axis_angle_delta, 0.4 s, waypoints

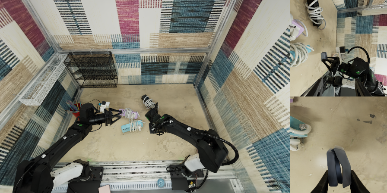R 245 -131 89, 31 5 -95, 10 -99 -2, 33. L 278 97 235, 35 -90 -27, 4 -27 96, 52. Camera -113 -55 890, 63 -1 -78, -3 -100 -1

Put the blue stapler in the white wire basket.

right position: 1.5 4.0 4.2; rotation: 0.22 -0.18 0.96 24.2; gripper: 0.0
left position: -0.6 -0.6 -0.8; rotation: -0.43 0.42 -0.80 3.3; gripper: 5.1
